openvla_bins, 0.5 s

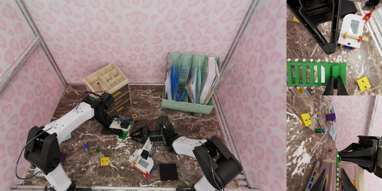R -52 210 809, -96 11 24, -24 -71 -66, 28. L -118 196 812, 54 69 49, -34 71 -62, 9. Camera 912, -1 -63 -77

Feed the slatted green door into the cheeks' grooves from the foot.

128 128 128 128 128 128 76 131 132 131 124 126 128 0
